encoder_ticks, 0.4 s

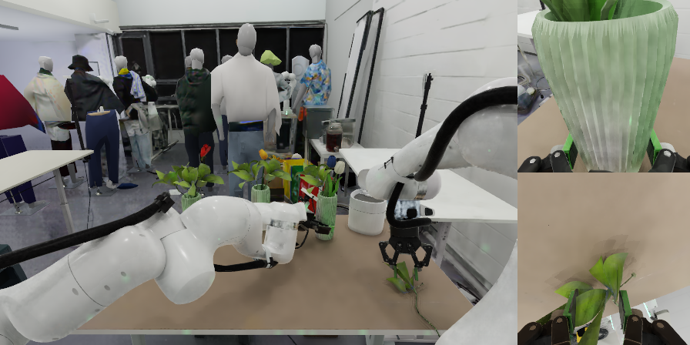R joints 11 -2 -14 -134 -2 109 25, 385 -444 45, -39 1 -92, -41 -90 17, 49. L joints -59 65 27 -54 -122 154 107, 670 -273 52, 42 -84 -35, -89 -45 0, 72. Camera -304 -32 606, 94 1 -33, 1 -100 -1
2168,2021,1885,518,2028,3292,2331,49,1377,2791,2353,1429,663,3801,3267,72

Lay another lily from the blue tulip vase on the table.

2173,1971,1893,570,2018,3212,2370,59,1377,2791,2353,1429,663,3801,3267,33
